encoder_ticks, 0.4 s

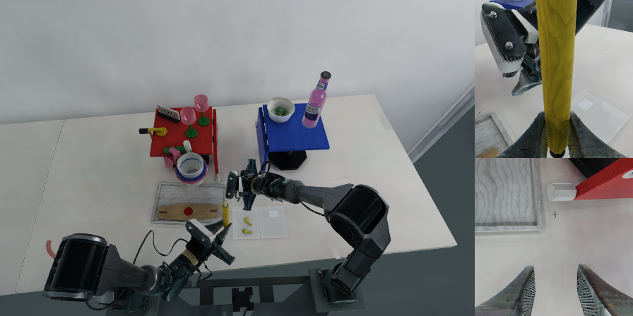R joints 42 102 -49 -29 6 -17, 318 -28 77, 49 37 -79, 87 -13 48, 36. L joints -90 93 -12 -58 -63 12, 148 24 143, 71 -65 -25, -67 -74 0, 17. Camera -123 11 916, 54 -3 -84, -4 -100 1
2521,3205,1489,1715,2118,1860,36,1025,3103,1914,1388,1336,2186,17

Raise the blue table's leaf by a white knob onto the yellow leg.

2548,3183,1484,1523,2284,1690,36,1025,3104,1914,1388,1336,2186,0
